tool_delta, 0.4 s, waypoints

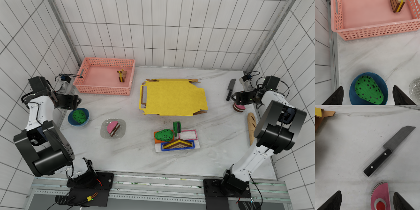R 447 757 574, -24 73 64, 96 5 29, 68. L -410 695 501, 12 77 63, 98 1 -19, 74. Camera 856, 1 83 56, 100 -1 0

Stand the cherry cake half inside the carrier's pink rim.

R494516483496514495499 L500500500500500500501
